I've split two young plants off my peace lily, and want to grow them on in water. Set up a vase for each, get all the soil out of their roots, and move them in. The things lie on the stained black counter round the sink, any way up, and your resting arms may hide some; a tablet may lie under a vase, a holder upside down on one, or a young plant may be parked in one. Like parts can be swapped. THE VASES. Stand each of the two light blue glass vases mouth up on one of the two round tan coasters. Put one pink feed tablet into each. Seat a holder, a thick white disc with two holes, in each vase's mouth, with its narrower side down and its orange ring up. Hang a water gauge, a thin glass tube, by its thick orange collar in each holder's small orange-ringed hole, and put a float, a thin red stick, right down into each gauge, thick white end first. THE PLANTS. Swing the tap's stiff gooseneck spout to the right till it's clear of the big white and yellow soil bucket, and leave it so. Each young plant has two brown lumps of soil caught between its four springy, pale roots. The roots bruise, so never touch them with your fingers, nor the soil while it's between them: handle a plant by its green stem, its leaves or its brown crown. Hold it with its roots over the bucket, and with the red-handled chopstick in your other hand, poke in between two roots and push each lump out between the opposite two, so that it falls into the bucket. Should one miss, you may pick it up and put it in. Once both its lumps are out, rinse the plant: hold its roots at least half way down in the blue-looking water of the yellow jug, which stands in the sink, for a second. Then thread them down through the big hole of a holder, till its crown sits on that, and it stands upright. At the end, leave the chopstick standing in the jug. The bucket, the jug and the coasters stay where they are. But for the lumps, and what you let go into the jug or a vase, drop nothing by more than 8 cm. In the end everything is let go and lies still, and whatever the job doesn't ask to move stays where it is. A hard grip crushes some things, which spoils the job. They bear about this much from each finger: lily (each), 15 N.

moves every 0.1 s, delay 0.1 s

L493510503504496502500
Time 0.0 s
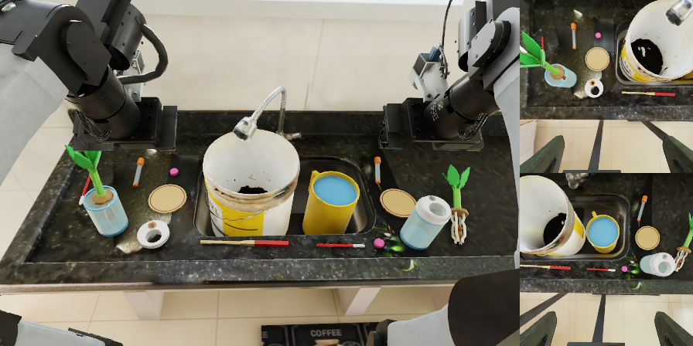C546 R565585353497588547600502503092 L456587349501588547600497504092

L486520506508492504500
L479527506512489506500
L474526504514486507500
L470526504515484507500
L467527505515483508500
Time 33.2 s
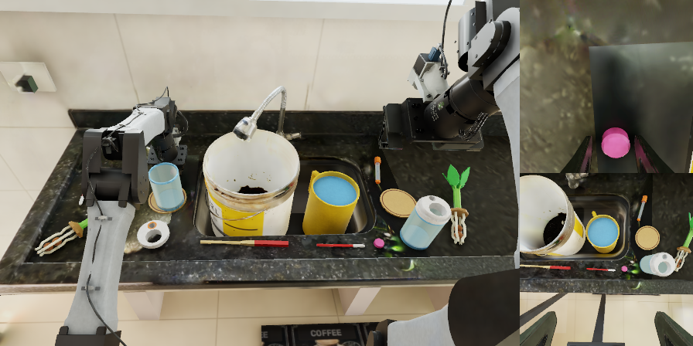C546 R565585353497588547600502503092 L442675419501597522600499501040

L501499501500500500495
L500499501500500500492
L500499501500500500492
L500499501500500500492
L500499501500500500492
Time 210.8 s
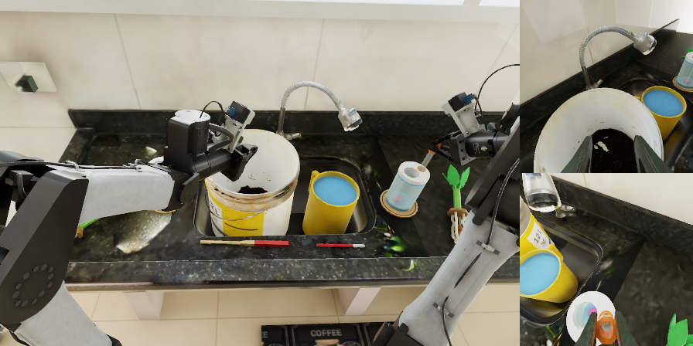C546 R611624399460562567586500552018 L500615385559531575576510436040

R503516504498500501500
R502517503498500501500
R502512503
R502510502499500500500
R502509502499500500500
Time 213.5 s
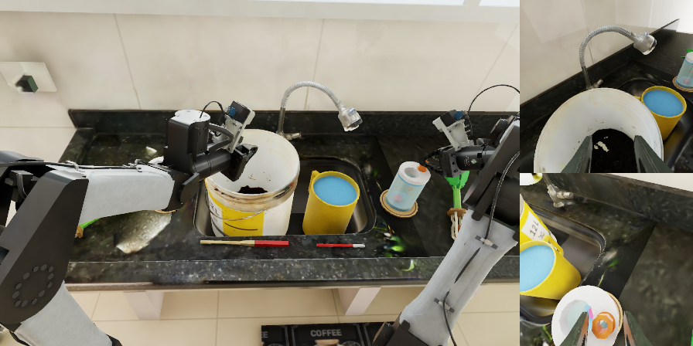C546 R611637400456565562585509551034 L500615385559531575576510436040

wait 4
R499492500502500499500 L486505502496497501500
R500485499503500498500 L471509504492494502500
R500478499504500497500 L461510505491492502500
R503471494504500497500 L460505505493492501500
R506464489504500496500 L463504504493494500500
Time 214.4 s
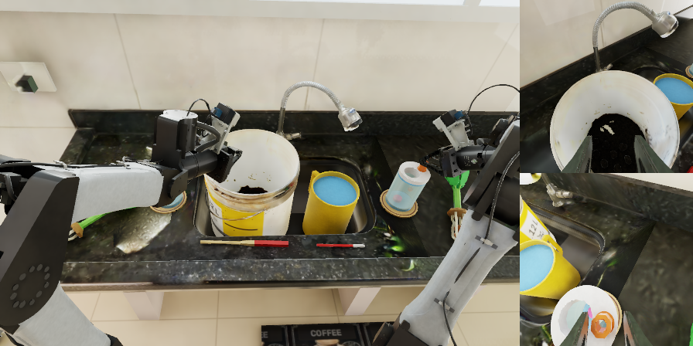C546 R611637400456565562586509551034 L489620386551541576581506442040

R510457486506500495500 L464505504492494500500
R510459490507500494500 L464504505492495500500
R506465495507500495500 L465500507493495500500
R501473498506499496500 L465495510495495500500
R499478498505499497500 L466495510495495500500
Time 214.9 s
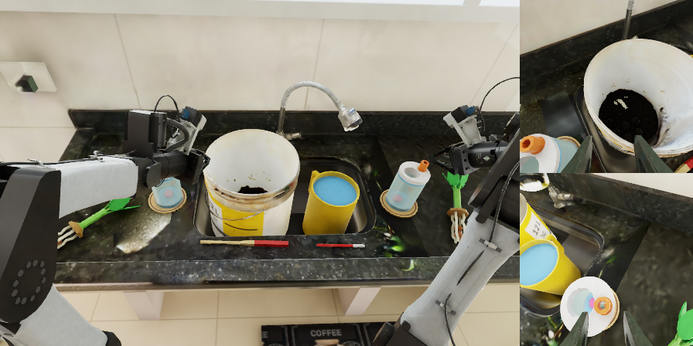C546 R614631396458565563586508550034 L470627387540555573588499453040

R499478498505499497500 L465499510494495501500
R499478498504499497500 L465503511493495501500
R499481498504499498500 L464506512492495501495
R500487499503500499500 L464510511491495501495
R500494500 L463510511491495501500
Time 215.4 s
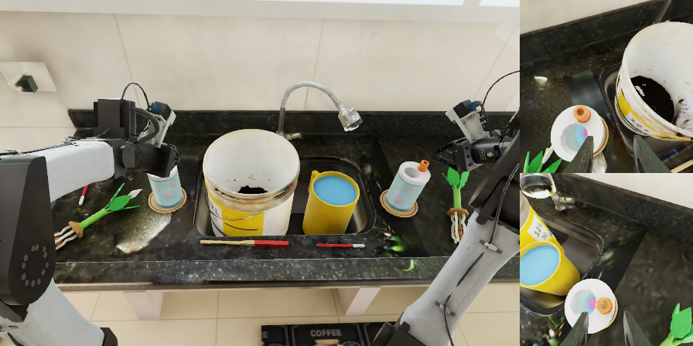C546 R614627396459564564586504551034 L453629388529566570593496465037

L463509512492495501500
L462510512492495501500
L462511512492495501500
L461511512491494502500
L461511512491494502500
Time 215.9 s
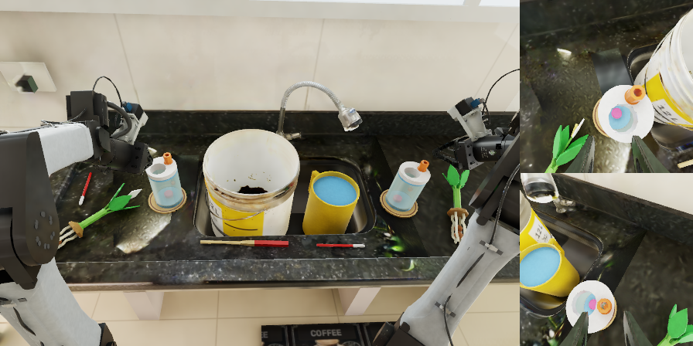C546 R614625396459564565586503551034 L435635389521576561597493476036

R500502499 L459512512491494503500
R500502499 L457513512491493503500
R500502499 L456514511491493503500
R500502499 L456514511491493503500
R500502499 L455515511490493504500
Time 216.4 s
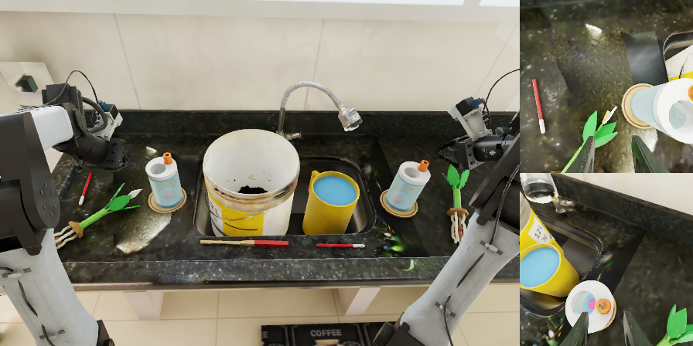C546 R614625396459564565586503551034 L418639391513585551599492489036

R499502499 L455515511490492504500
R499502500 L458515510491493504500
R499502500 L458516509491493503500
R499502499 L457517509490493503500
R499502499 L463516508492494503500
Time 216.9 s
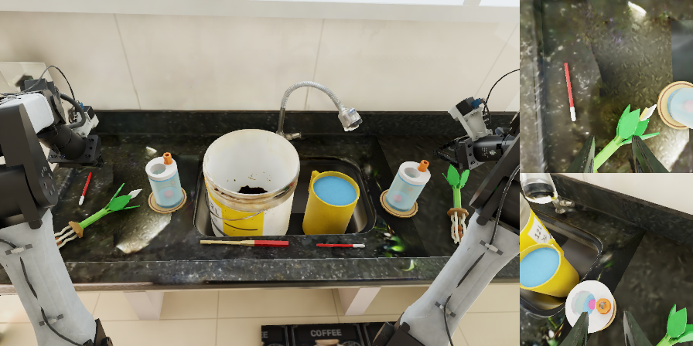C546 R614625396459564565586503551034 L401644393505592539600494501036

L462519508492493503495
L463519507491493503495
L468518507492494503500
L478524505495496502500
L487526505497498501500
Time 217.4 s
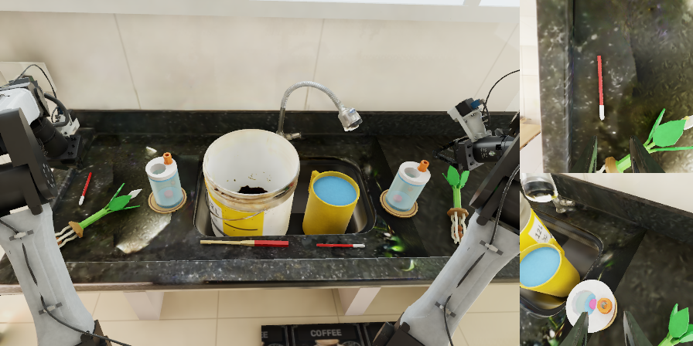C546 R614626396459564565586504551034 L388649395499596529599498510031

L492527506
L493526506
L494523506
L494522504498499500500
L496523502
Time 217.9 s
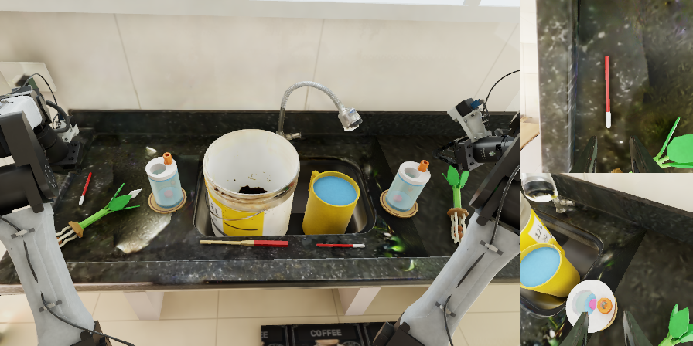C546 R614626396459564565586504551034 L385654396498596528599499511031

L495523502
L495521503
L495521503
L497520501
L498519500
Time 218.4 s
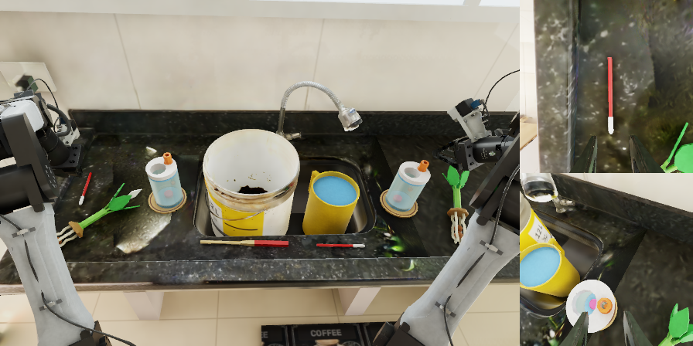C546 R614626396459564565586504551034 L384657396498596528599499512031

L498516500
L498516500
L498516501
L499516501
L499513500
L499505501
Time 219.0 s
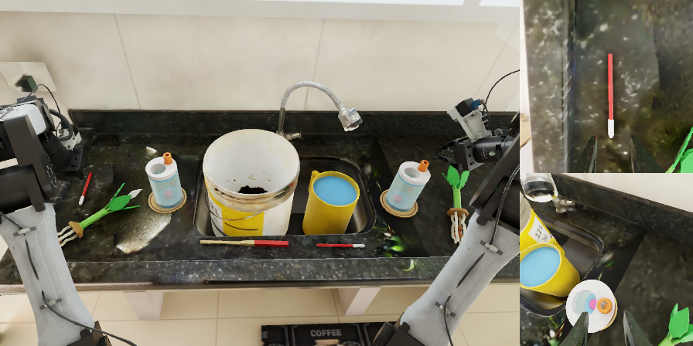C546 R614626396459564565586504551034 L384661396499597526599498512031

L498499502
L499498502
L499498502
L499498502
L499498502
L499498501
hold
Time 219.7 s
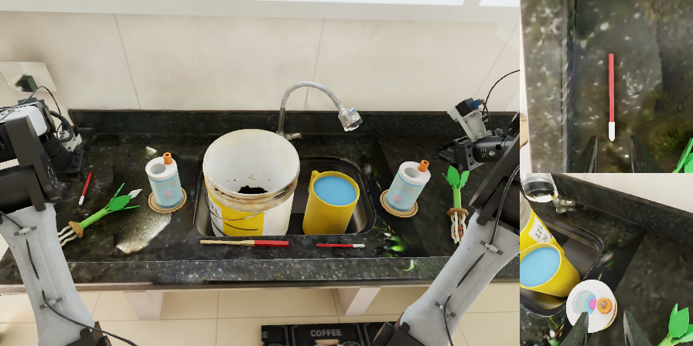C546 R614626396459564565586504551034 L384662396498597526599499512031

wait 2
L501511502
L501520503
L503523501
L505525498497499499500
L506524497497499499500
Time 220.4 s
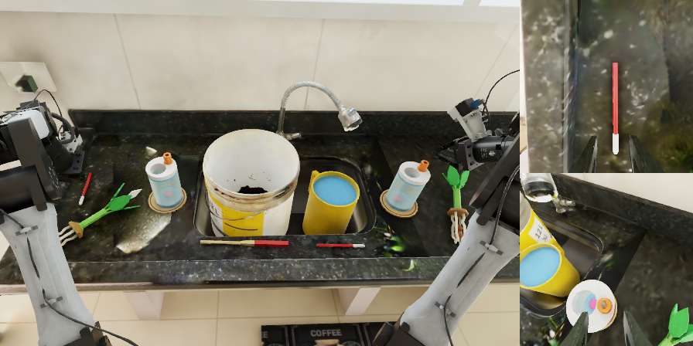C546 R614626396459564565586504551034 L382665399497596528599500512031

L507523496497500498500
L509521494496500498500
L510520493496500497500
L509519494496500498500
L509520494497500498500
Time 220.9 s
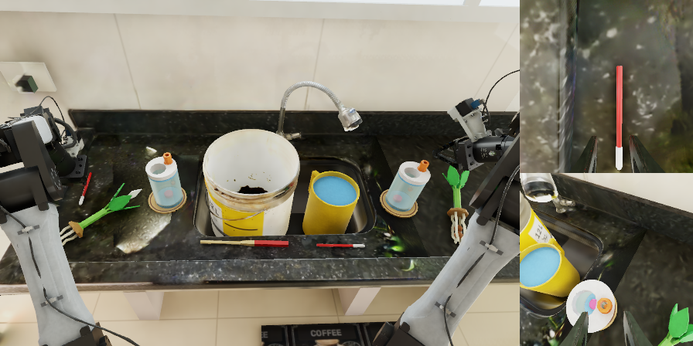C546 R614626396459564565586504551034 L382669400496596528599500512031

L509520495497500498500
L510520494496500497500
L510517493496500497500
L509513494497500498500
L509508496
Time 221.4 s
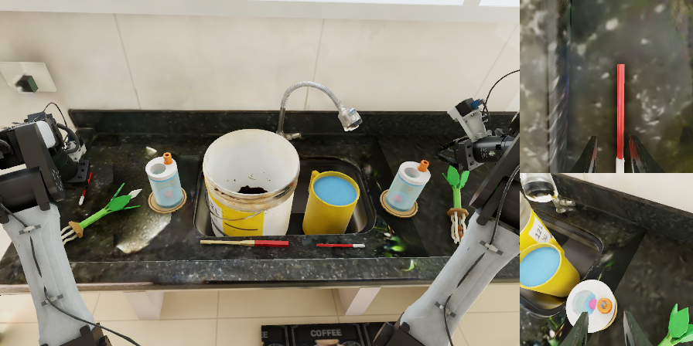C546 R614626396459564565586504551034 L382673400497596527599500512031

L509508495
L509508495498500498495
L509508494497500498495
L507505495498500498490
L505503498499500499490
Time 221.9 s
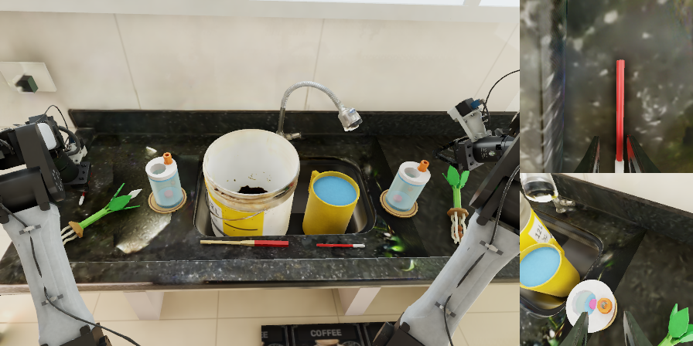C546 R614626396459564565586504551034 L382675399497596527599500513024

L505502498499500499490
L504499501500500500491
L502499500500500500493
L501499499500500500495
L501499499500500500495
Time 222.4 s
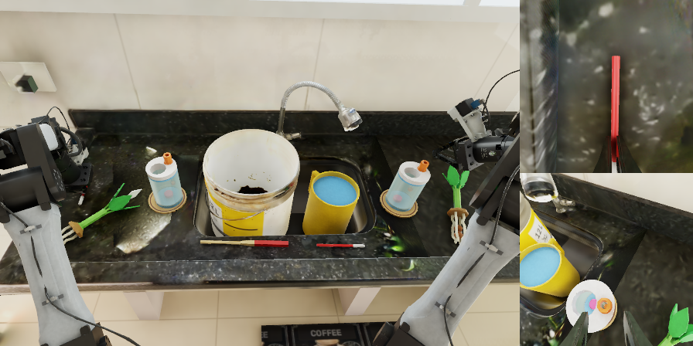C546 R614626396459564565586504551034 L383676398497597526599499513006

hold
hold
hold
L501499500500500500505
hold
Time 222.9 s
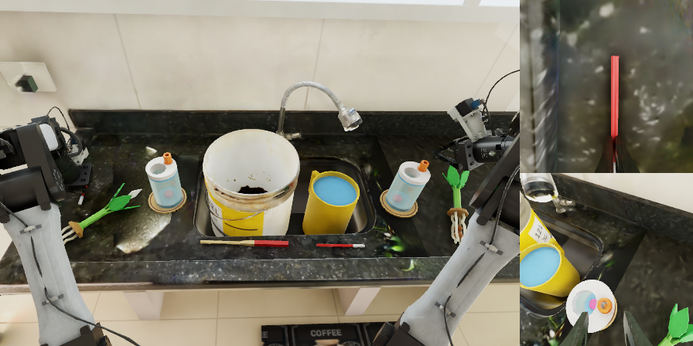C546 R614626396459564565586504551034 L383676398497597526599499513005

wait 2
R485498500499500503500 L502488500
R470495499497501506500 L503477500500501499500
R460492499495503509500 L503466501
R466492502496503507500 L500467506503501501500
R466493501495504508500 L505458513509504502500
R465497499494505510500 L514449515512507501500
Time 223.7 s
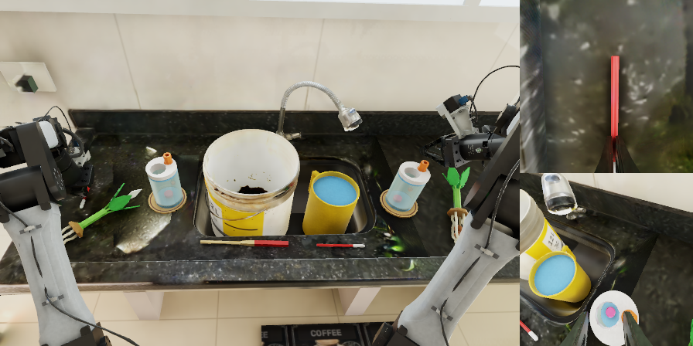C546 R604623395456563564586508550034 L387674394501598519599497513005

R459497498492506512500 L522442514513510500500
R456496498492506512500 L527443515514512499500
R456494498492506512500 L529449512513512499500
R457495497491507512500 L530453510512513498500
R472499499492506509500 L520463510510510499500
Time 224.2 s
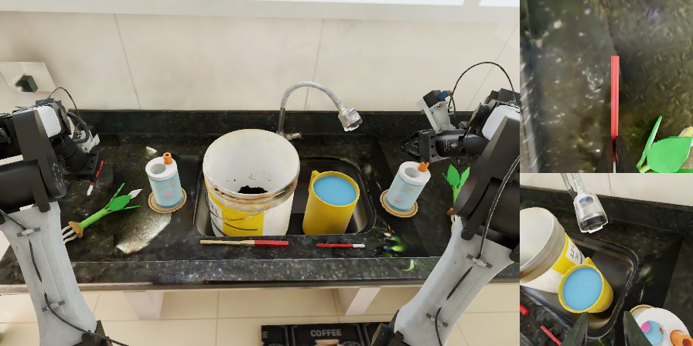C546 R587620394452561563586521546034 L397660395506596528600494502005

R472500499492506509500 L520462510511510499500
R470500498492506509500 L524461507510510498500
R461499497491506511500 L530456508512512498500
R471499499493505508500 L522461509511510499500
R472499499492506508500 L524461508511511498500
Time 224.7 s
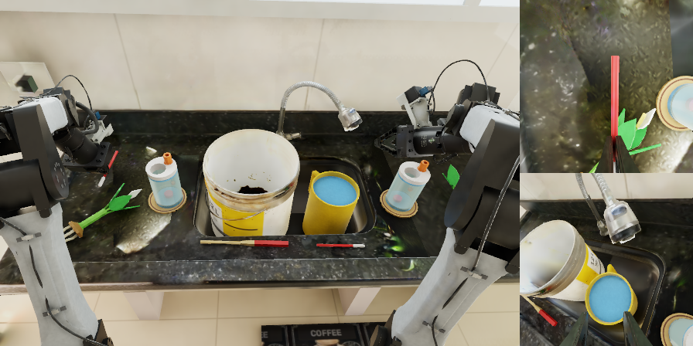C546 R574617393448559561585533541034 L408651396512594533599490490005

R470500498491507509500 L527463507511511497500
R461500497491507510500 L533461505512513497500
R472500499492506508500 L526465507511511498500
R473500498491507508500 L526463508512511498500
R471501499491507508500 L529464507512512497500
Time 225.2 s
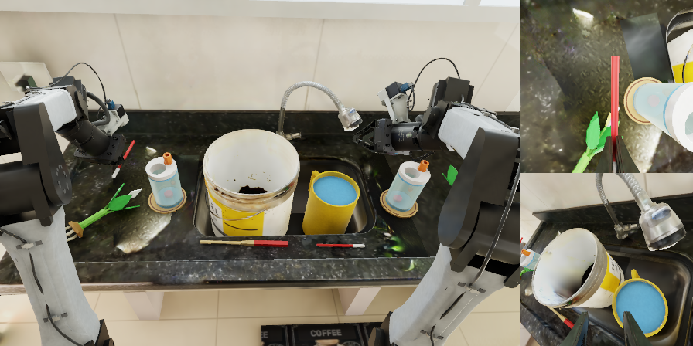C546 R561614392444557561583543536034 L420642396520590538597487478005

R462500498491507510500 L536462506513513497500
R473501499492506507500 L527466508512511498500
R475501499491507508500 L528466507512511497500
R472502500491508508500 L531467506512512497500
R463501498490507509500 L537465505513514496500
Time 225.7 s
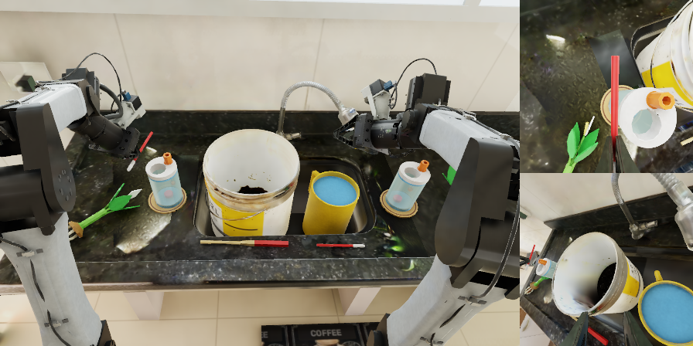C546 R548612391441554560580552531034 L432636396529587541593486465005

R474502499491506507500 L529468506512511497500
R475501500491507507500 L529468506513512497500
R472501501492508508500 L532469505513512496500
R463500499491508509500 L540468504513514496500
R475502499491507507500 L531470504511512497500
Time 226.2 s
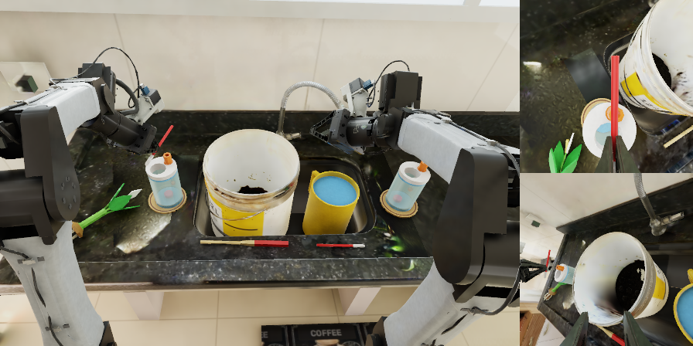C546 R534610390438552559575562525034 L445630396538582544586485452005

R476502500491508507500 L531471504512512496500
R473502501491509507500 L533471505513513496500
R463500499491508508500 L539470504514514495500
R475502500492507506500 L531472503512512496500
R491505503493507503500 L532474501512512496500
